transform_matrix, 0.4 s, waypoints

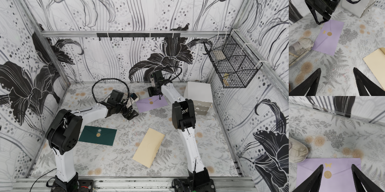R 587 -129 62, 49 18 -85, 28 -96 -4, 68. L 412 15 90, 36 -60 -71, -82 -56 6, 76. Camera -126 -56 878, 64 0 -77, -1 -100 0
right matrix: 0.827 0.280 0.487 0.587 0.221 -0.959 0.177 -0.129 0.517 -0.039 -0.855 0.062; gripper: 0.068
left matrix: 0.434 -0.824 0.364 0.412 -0.563 -0.564 -0.604 0.015 0.703 0.057 -0.709 0.090; gripper: 0.076

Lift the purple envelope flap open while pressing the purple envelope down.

right matrix: 0.808 0.303 0.506 0.603 0.249 -0.953 0.173 -0.121 0.535 -0.014 -0.845 0.052
left matrix: 0.410 -0.821 0.397 0.411 -0.548 -0.570 -0.612 0.027 0.729 0.033 -0.684 0.094; gripper: 0.081
